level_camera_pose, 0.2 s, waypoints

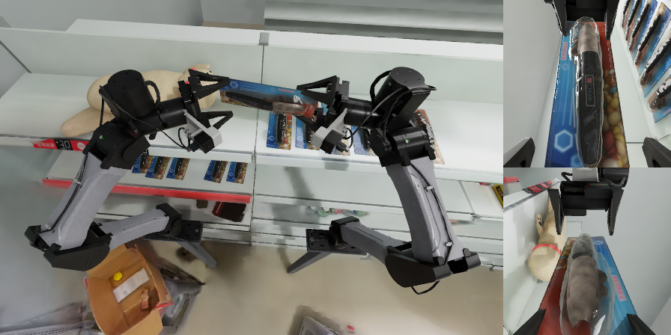R 109 343 372, -97 0 26, 0 -100 0, 61. L -54 345 378, 93 0 36, 0 100 0, 91. Camera 842, 1 86 51, 100 -1 0
R527586343403500526500400500061 L486586344593500536500600500091

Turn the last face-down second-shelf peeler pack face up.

R525586342404500526500400501021 L487586345593500538501600499092
